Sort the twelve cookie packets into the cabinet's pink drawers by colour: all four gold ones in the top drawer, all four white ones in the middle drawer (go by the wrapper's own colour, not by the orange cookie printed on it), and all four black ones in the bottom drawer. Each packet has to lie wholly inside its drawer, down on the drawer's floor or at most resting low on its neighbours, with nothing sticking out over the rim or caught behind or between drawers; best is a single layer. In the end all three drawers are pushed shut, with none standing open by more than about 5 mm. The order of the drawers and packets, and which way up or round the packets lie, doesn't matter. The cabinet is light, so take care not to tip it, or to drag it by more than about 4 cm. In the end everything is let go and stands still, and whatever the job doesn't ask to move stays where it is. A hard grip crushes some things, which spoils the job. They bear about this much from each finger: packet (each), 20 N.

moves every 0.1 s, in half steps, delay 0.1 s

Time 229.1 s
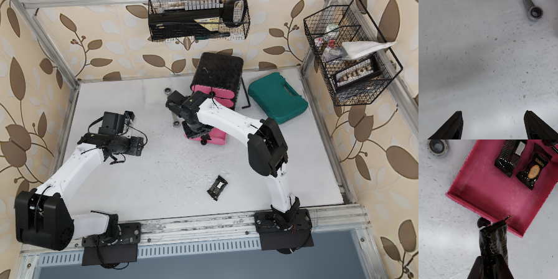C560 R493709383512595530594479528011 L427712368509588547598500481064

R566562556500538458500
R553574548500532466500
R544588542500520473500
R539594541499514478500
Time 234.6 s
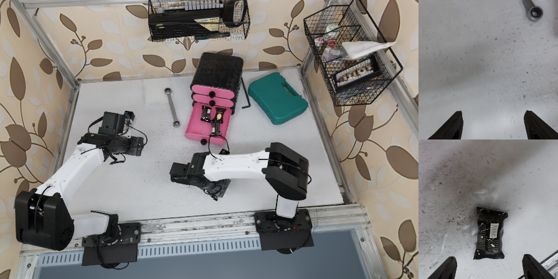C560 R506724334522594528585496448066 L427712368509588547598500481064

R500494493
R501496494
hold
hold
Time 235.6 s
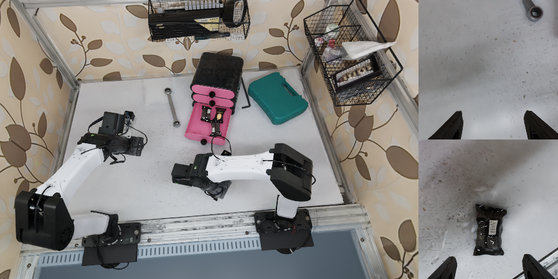C560 R506724333519594528585498447066 L427712368509588547598500481064

R505564518
R499562520
R497560520
R494552516502498499495
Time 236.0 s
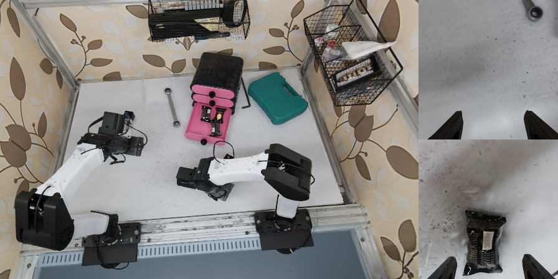C560 R508733334519594527585498447066 L427712368509588547598500481064

R496544515502498499495
R498530514502498499493
R499520513502500499494
R501514512500500497493
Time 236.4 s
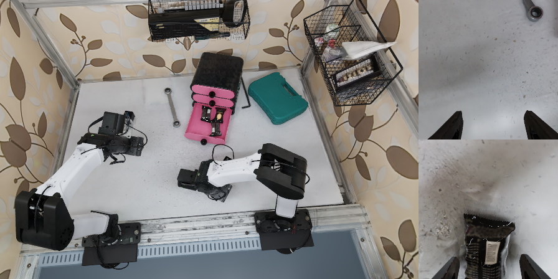C560 R508738334518594528585499448060 L427712368509588547598500481064

R504512512501500494493
R507512510501500494493
R507510510500500493495
R506508508501498494494
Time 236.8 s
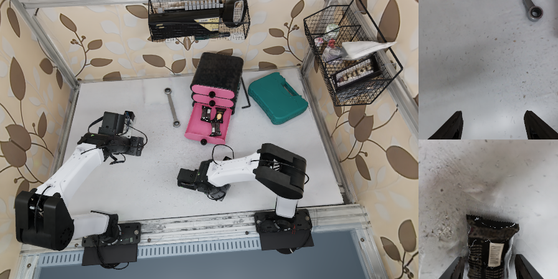C560 R507739335517595528585500447050 L427712368509588547598500481064

R503504508
R501500504502498499495
R501498504
R500498503502500499494
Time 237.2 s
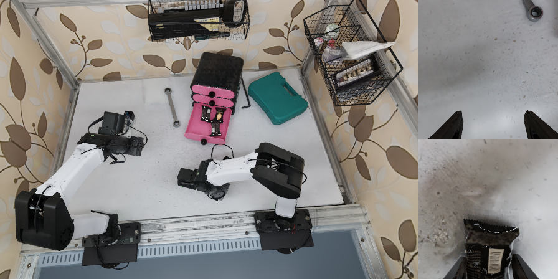C560 R508740335519594527585498448044 L427712368509588547598500481064

R500500503
R500498503500500500494
hold
R498498501500500500494
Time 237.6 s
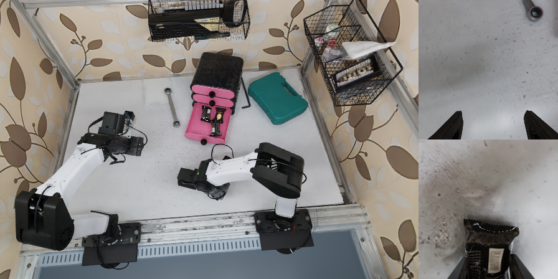C560 R508739336519594528585498448038 L427712368509588547598500481064

R497498500500500500495
R499498498500500500495
hold
R500490497500502500495
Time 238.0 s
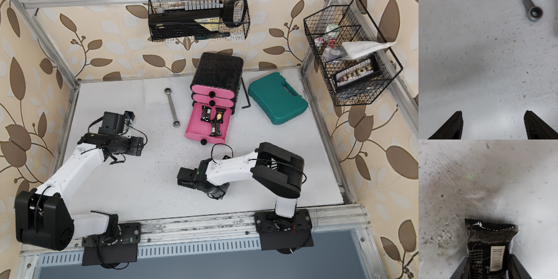C560 R508739336519594528586499448035 L427712368509588547598500481064

R500480497498502501495
R502464496498500501493
R504450495498500501493
R504428495498502501493
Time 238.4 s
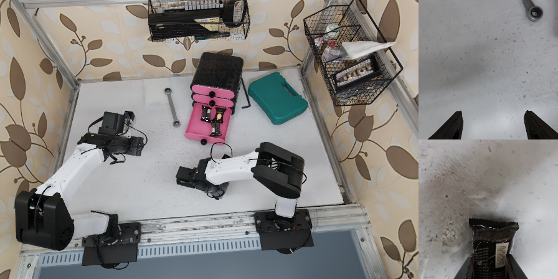C560 R507737336519594529586498448028 L427712368509588547598500481064

R504412495498502501493
R500500500500500500493
R500500500500500500500
R506514498
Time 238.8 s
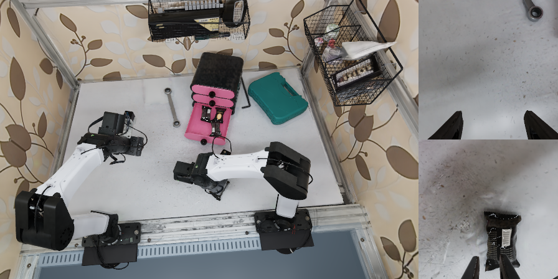C560 R505729337517594529586501448019 L427712368509588547598500481064

R496496501
R496492501
R496492501
R496492501501500504540
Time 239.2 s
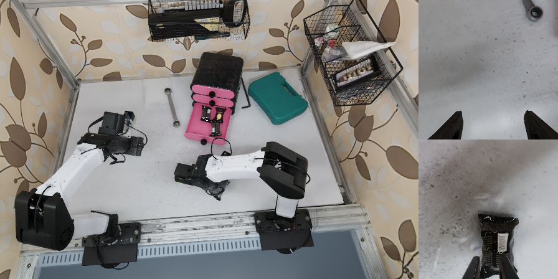C560 R507732337520594529586498448018 L427712368509588547598500481064

R496492501501500504540
R496492501501500504530
R496492501501500504509
R496492501501500502505
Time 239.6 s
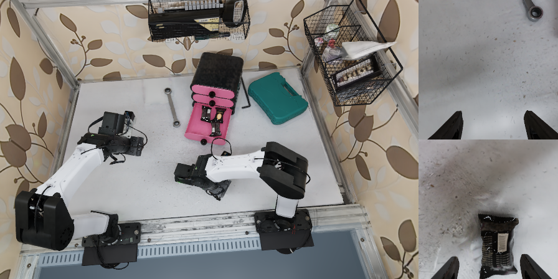C560 R507732337519594529586498448063 L427712368509588547598500481064

R496492501
R497496500
R502498499
R504500499
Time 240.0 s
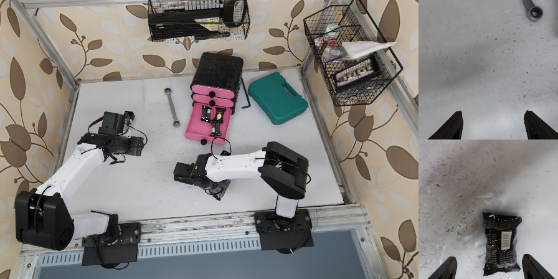C560 R505731337518594529586500448065 L427712368509588547598500481064

R504500499
R504500499
R504500499
hold
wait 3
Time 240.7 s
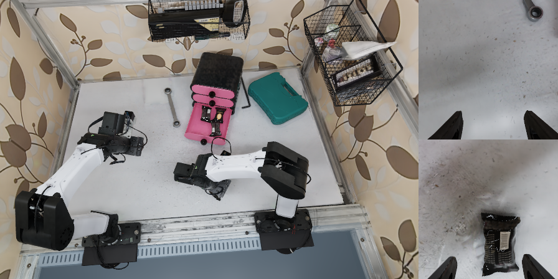C560 R506731337519594529586499448065 L427712368509588547598500481064

R510494490
R521486481498498501500
R525500483
R526522484
R518550490
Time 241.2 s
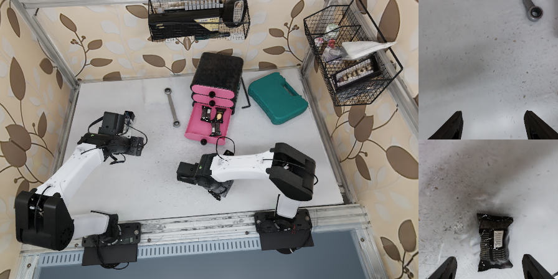C560 R508729336517594529586500448065 L427712368509588547598500481064

R508566497
R497564502498498501496
R492560506
R491548504
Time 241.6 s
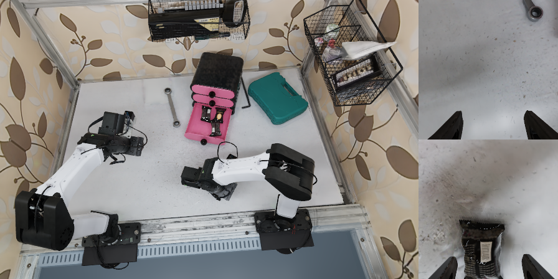C560 R511735335519594529586498448065 L427712368509588547598500481064

R491542504
R494532502
R497526502
R500522500
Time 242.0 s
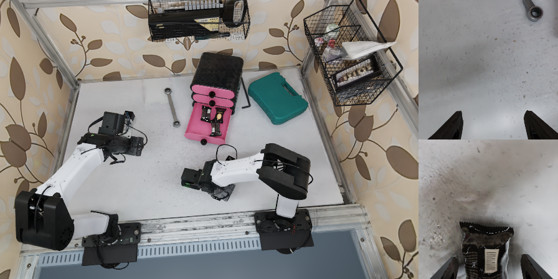C560 R510739336517594529586500449063 L427712368509588547598500481064

R503520500
R504520499
R504520499
R503518498
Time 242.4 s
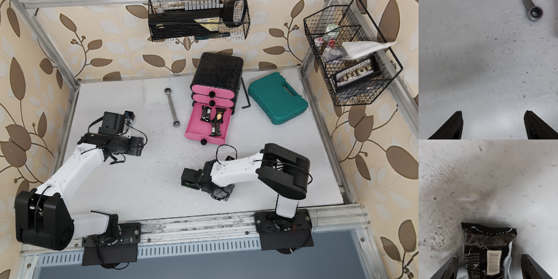C560 R510739336517594529586501449063 L427712368509588547598500481064

R502510499
R499506498
R499506498
R499506498
R499506498
R499506498
R500506497
R500504497
R500504497
R500504497
R500504497
R500504497
R500504497
R500504497497500500495
R500502497497500500495
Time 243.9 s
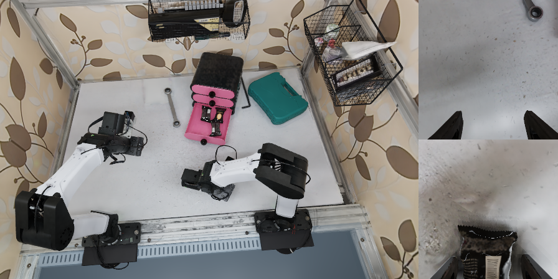C560 R510741336518594529586500449061 L427712368509588547598500482064

R500502497497500500493
R504504495498500497495
R504502495498502497493
R504502495
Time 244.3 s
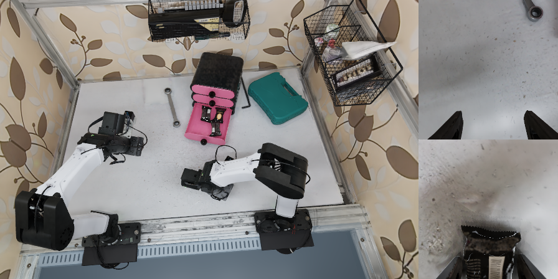C560 R510741336517594530586500450053 L427712368509588547598500482064

R505502494496502498494
R507504493
R507502493496502498495
R507502493
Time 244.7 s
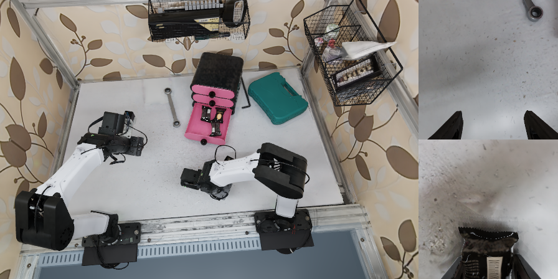C560 R509741337517594530586500450047 L427712368509588547598500482064

R507502493496502498494
R507504493496502498495
R507502493496502498494
R507502493496502498495
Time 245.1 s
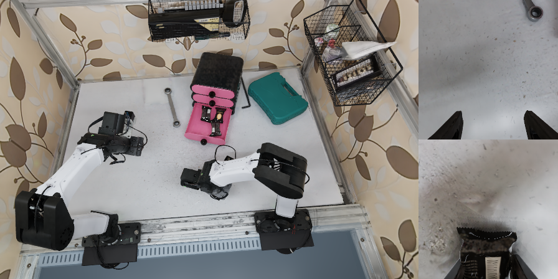C560 R509741337517594530586500450043 L427712368509588547598500481064

R507502493496502498495
R507504493496502498495
R507502493496502498507
R507502493
R507492493
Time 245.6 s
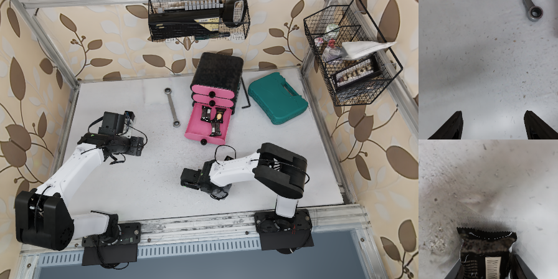C560 R509741337517594530586500450043 L427712368509588547598500481064

R507482493
R508464494
R507448493
R505420497
R497396502
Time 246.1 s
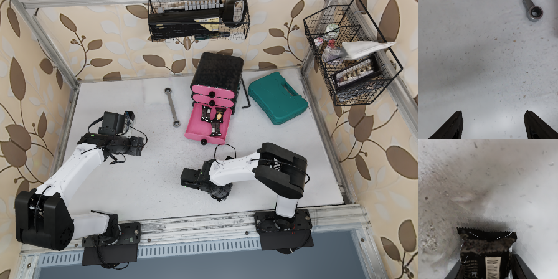C560 R511740335520594527586496449043 L427712368509588547598500482064

R496396505506500505500
R502408503507500503500
R511438502
R511454502
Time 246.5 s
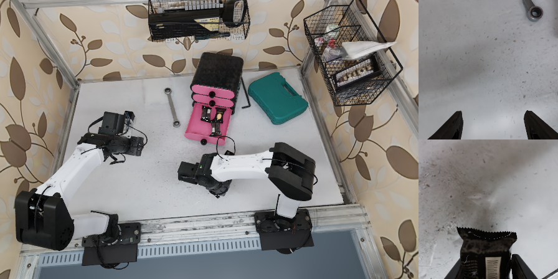C560 R509729335519595526586497449043 L427712368509588547598500482064

R507462503507500503500
R501464504506500505500
R496464505507500507500
R495464506507500507500
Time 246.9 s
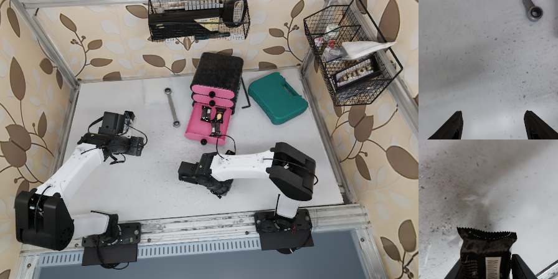C560 R511728335521594526586494449043 L427712368509588547598500482064

R495468506507500507500
R497480507505502504500
R502492506
R501500504
